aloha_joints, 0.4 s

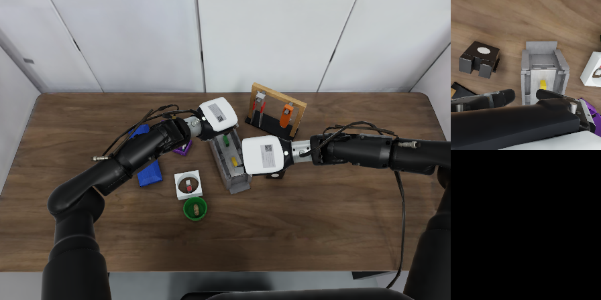R joints -72 -48 94 -8 -51 -12 -15, 405 -45 125, 26 8 -96, -27 96 0, 27, tips -46 134 168, -43 176 166, -39 123 101, -55 122 97, -76 121 92. L joints -55 31 -54 7 47 -4 -30, 511 40 102, 13 6 -99, 36 -93 -1, 29, tips 29 133 175, 27 178 174, 27 120 107, 46 120 106, 66 124 106. Camera 71 40 828, 47 -2 -88, -4 -100 0
[-0.961, 0.542, -0.949, 0.122, 0.812, -0.078, -0.524, 0.31, 0.029, 0.133, 0.175, 0.027, 0.178, 0.174, 0.027, 0.120, 0.107, 0.046, 0.120, 0.106, 0.066, 0.124, 0.106, -1.248, -0.836, 1.645, -0.139, -0.888, -0.202, -0.261, 0.28, -0.046, 0.134, 0.168, -0.043, 0.176, 0.166, -0.039, 0.123, 0.101, -0.055, 0.122, 0.097, -0.076, 0.121, 0.092]

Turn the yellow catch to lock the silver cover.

[-0.977, 0.583, -0.869, 0.183, 0.637, -0.045, -0.627, 0.44, 0.029, 0.132, 0.176, 0.027, 0.180, 0.175, 0.027, 0.120, 0.107, 0.046, 0.120, 0.106, 0.066, 0.124, 0.106, -1.268, -0.652, 1.728, 0.095, -0.872, -0.191, -0.355, 0.25, -0.046, 0.134, 0.168, -0.043, 0.176, 0.166, -0.039, 0.123, 0.101, -0.055, 0.122, 0.097, -0.076, 0.121, 0.092]
